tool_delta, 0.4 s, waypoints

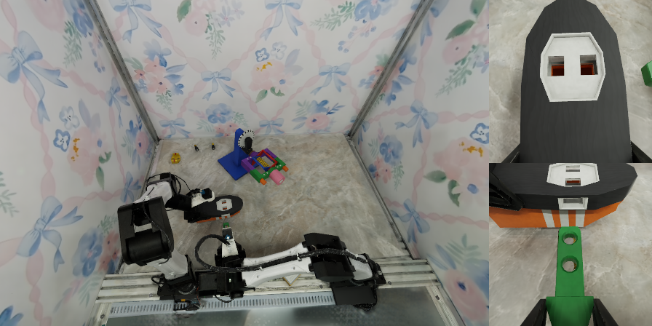R -53 780 231, -15 57 80, 98 1 18, 37. L -150 775 374, 69 71 14, 18 2 -98, 74. Camera 859, 1 78 62, 100 -1 0

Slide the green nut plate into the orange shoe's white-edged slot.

R500500500500500500463 L487506510499499499459
